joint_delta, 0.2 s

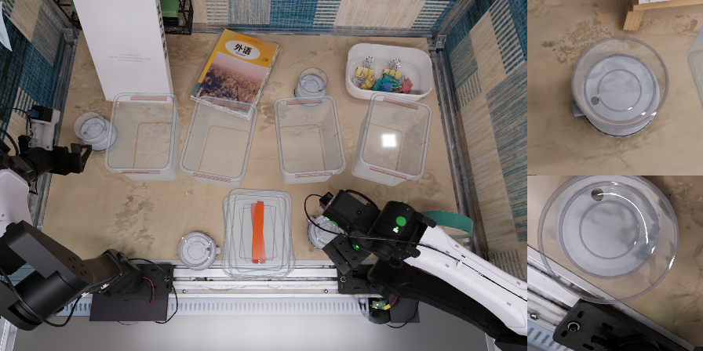R joints 54 55 48 -82 1 16, 76 -208 124, 1 1 -100, 62 -79 0, 88. L joints 42 80 51 -30 33 42, 304 453 125, 66 -11 -74, -16 -99 1, 88. Camera 1 3 877, 30 -2 -96, 0 -100 3

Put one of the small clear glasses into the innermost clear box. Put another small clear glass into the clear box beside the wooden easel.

R500500500500500500501 L488523513522501495501
